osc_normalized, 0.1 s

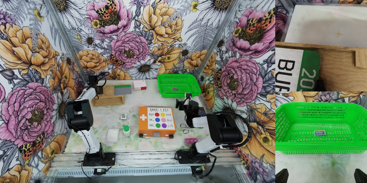R 390 -317 117, 95 -6 -31, -5 -100 3, 95. L 490 388 139, 62 21 -76, 17 -98 -13, 0. Camera -155 65 881, 65 -2 -76, -2 -100 0

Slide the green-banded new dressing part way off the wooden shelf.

[0.000, 0.000, 0.000, 0.000, 0.000, 0.000, -1.00, 0.001, -0.003, 0.000, 0.000, 0.000, 0.000, 1.00]
